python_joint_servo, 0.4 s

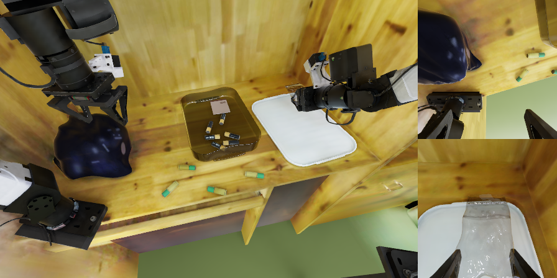R joints 27 106 53 17 7 3, 437 -198 76, 76 26 -60, 34 -94 2, 57. L joints -37 75 75 -90 0 -37, 159 280 202, 0 0 -100, 0 -100 0, 85. Camera -77 -5 439, 64 17 -75, 17 -98 -7
right.servo_j([0.475, 1.857, 0.918, 0.291, 0.118, 0.057])
right.gripper.move(0.057)
left.servo_j([-0.649, 1.313, 1.315, -1.569, 0.002, -0.651])
left.gripper.move(0.085)

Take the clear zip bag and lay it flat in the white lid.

right.servo_j([0.414, 1.950, 0.873, 0.448, 0.054, 0.025])
right.gripper.move(0.044)
left.servo_j([-0.648, 1.321, 1.316, -1.572, 0.008, -0.649])
